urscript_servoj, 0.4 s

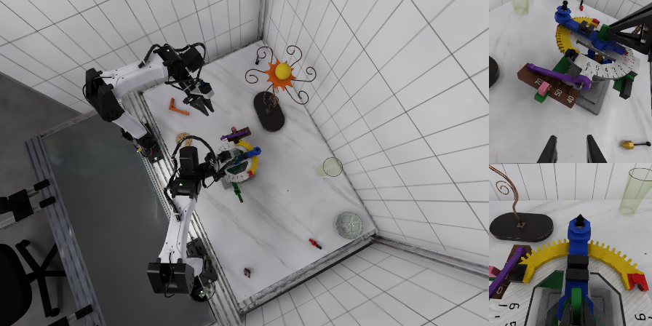R joints 62 97 75 -25 51 42, 317 6 195, 88 0 -48, 0 -100 -1, 8. L joints 13 93 77 -71 60 70, 323 227 208, 21 -83 -51, -90 -37 24, 25. Camera 297 -149 976, 8 16 -98, 89 -45 0
servoj([1.0779, 1.6947, 1.3037, -0.4346, 0.8820, 0.7286]) # right
rq_move(235) # right
servoj([0.2221, 1.6302, 1.3476, -1.2387, 1.0392, 1.2301]) # left
rq_move(190) # left

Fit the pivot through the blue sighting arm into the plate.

servoj([0.9675, 1.4918, 1.0586, -0.0936, 0.4722, 0.2863]) # right
rq_move(255) # right
rq_move(192) # left
